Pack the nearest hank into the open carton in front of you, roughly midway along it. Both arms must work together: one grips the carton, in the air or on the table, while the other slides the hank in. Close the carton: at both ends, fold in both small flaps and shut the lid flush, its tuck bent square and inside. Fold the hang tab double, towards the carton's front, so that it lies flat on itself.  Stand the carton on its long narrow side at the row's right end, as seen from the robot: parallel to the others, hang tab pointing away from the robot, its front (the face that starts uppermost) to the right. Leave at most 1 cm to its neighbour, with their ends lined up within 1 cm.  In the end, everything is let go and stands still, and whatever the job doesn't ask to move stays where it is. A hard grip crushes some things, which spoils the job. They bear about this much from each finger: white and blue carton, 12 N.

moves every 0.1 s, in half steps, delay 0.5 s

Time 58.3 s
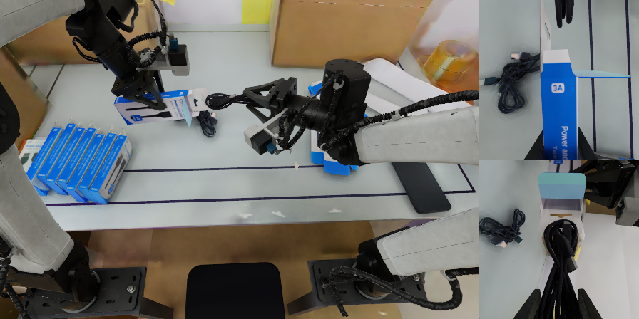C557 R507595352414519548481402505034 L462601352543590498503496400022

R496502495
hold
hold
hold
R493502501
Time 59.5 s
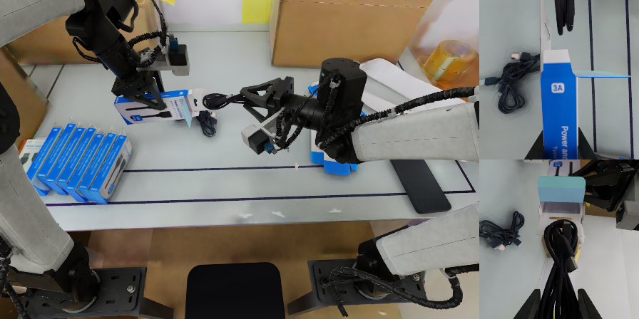C557 R504596352413520546480402505034 L462601352543590498503496400022

R502496509503506500500
R503496508
R503498508
R503498508
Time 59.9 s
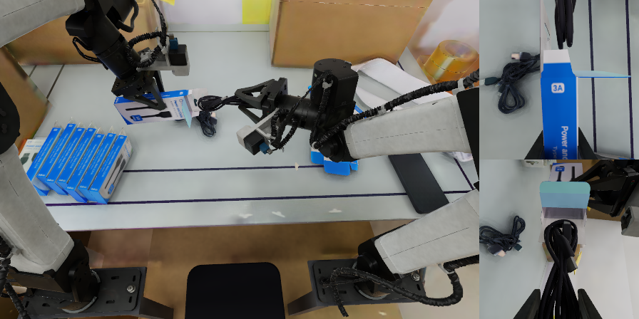C557 R502597353412519544481402505034 L462601352543590498503496400022

R502498506
R502498503
hold
hold
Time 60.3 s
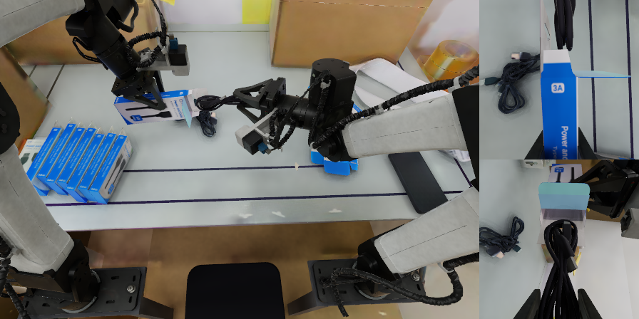C557 R502597353412519544481402504034 L462601352543590498503496400022

hold
hold
hold
hold
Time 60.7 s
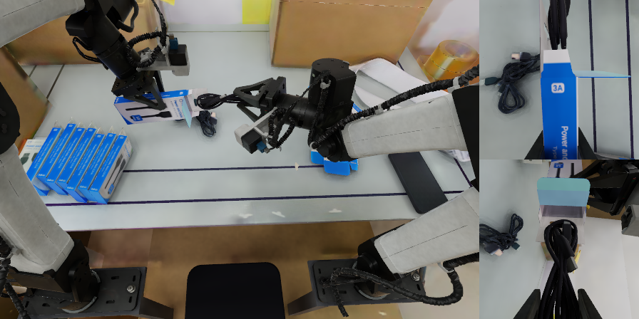C557 R502596354413519546481402504034 L462601352543590498503496400022

R493502501
R488504504
R477506503
R470510504
R460510504
R455508508
R449508510
R445508511
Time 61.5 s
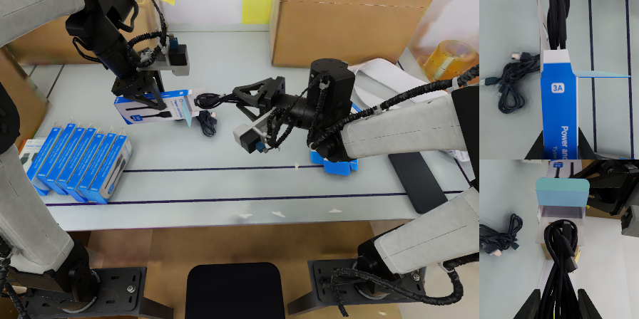C557 R500597354413519546481402504034 L462601352543590498503496400022

R463506509
R466506509
R469504509
R462506507
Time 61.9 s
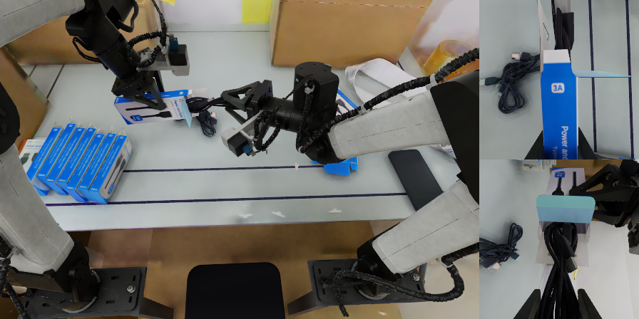C557 R492599353413520545480402504033 L462601352543590498503496400022

R473504508
R479504509
R483504511
R479504509
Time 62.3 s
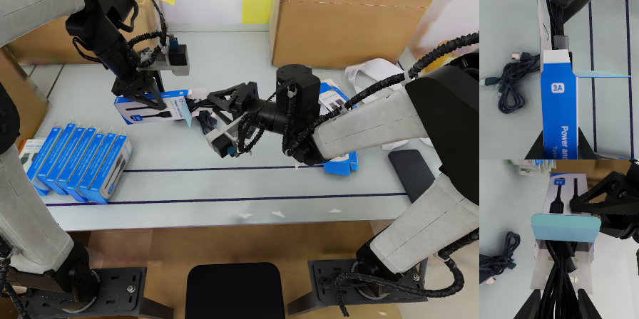C557 R487600353413520545480402504033 L462601352543590498503496400022

R478504507
R478504507
R481504508
R483504508
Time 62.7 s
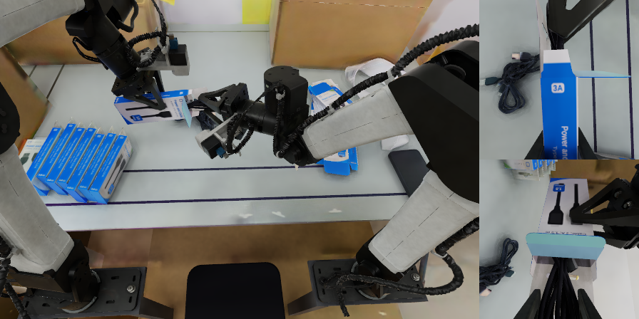C557 R483600353413520546480402504033 L462601352543590498503497400022

R491504507
R493502508
R495502507
R495502507
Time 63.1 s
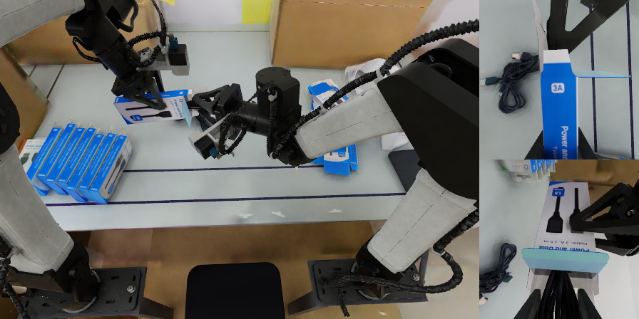C557 R479601353413520546480402504033 L462601353543590498503497400022

R495502507
R495502507
R498502507
R499500506
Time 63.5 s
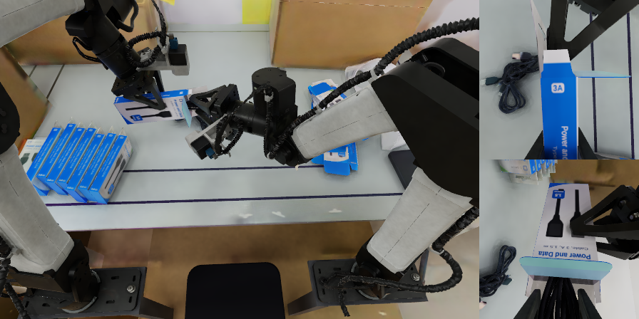C557 R479601353413520546480402504033 L462601353543590498503497400022

hold
L502500496
L502500496
L499500496
hold
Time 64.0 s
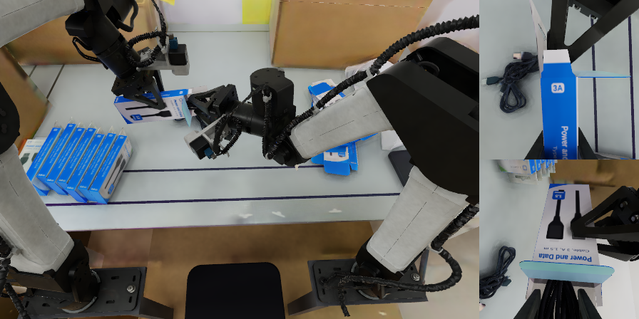C557 R478601353413519546480402504033 L462601353543590499503497400022

R501500502500500500514
R501500502500500500508 L502500496
hold
R500504497
R502504496
R502504496
R502504496
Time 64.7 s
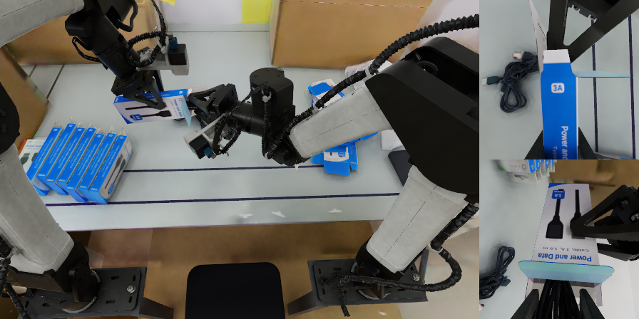C557 R478601354413519546481402504044 L462601353543590499503497400022

R506502488
R511498479
R517498464
R523498451
R548492454499490506500
R561488464501482512500 L499500506
R559488474501480514500 L499500506
R549490482501474512500 L499500506
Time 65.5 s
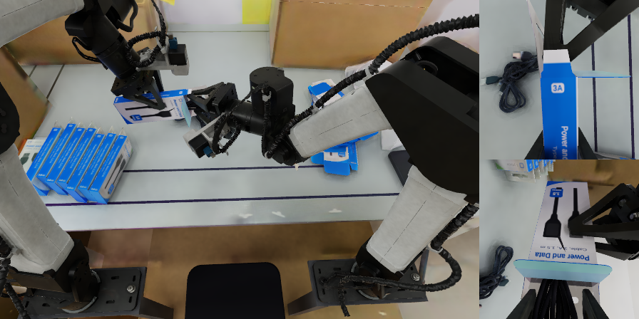C557 R478601353413519546480402504042 L462601352543590498503496400022

R531494475502468509500 L502500506
R519500472499470506500 L501500504
R508512481498472501479 L501500504
R497520487497472500479 L499500506
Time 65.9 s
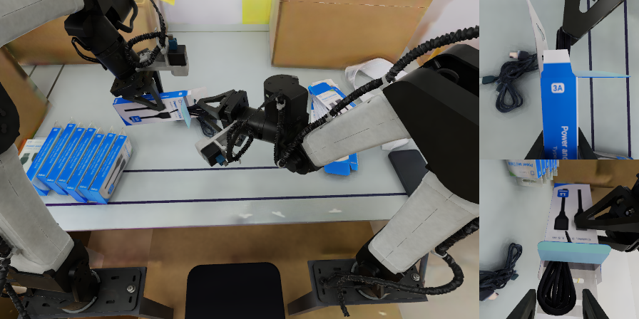C557 R488602351412517545483402505042 L462601352543590497503495400022

R496520495499476498488 L501500504
R498508497500482500500 L501500504
R492502493502486499500 L501500504
R489504493502488499500
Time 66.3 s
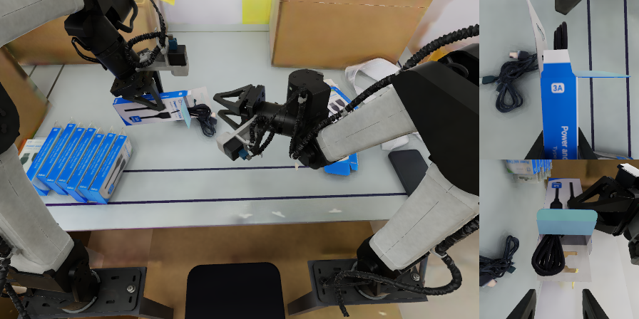C557 R491601351408514536486401504027 L462601352543590497503495400022

R486508498502490499500
R484512500499492498500
R486510496499492498500
R491504495502492499500
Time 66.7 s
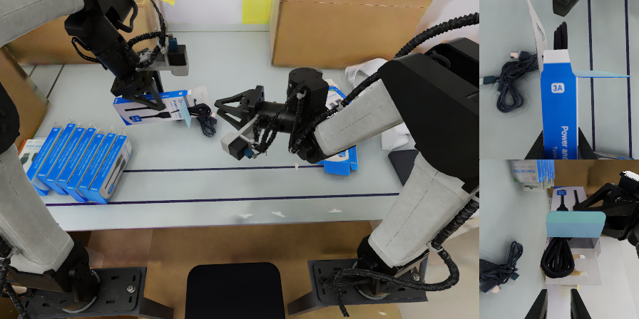C557 R491602352406513531487401503021 L462601352543590498503496400022

R493504491502492499500
R493506488499492498500
R494506487499492498500
R494506487499492498500
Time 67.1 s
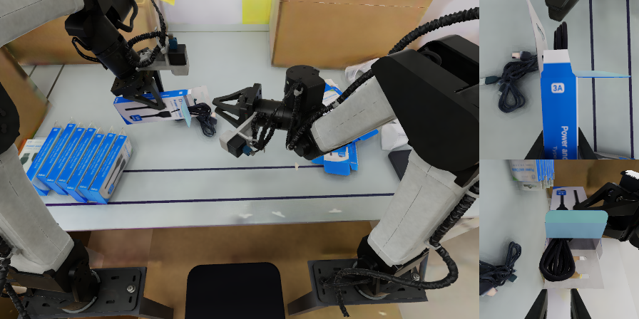C557 R490603354406514531487401503021 L462601353543590498503496400022

R494506487499494498500
R494506489
R497506492
R499506496
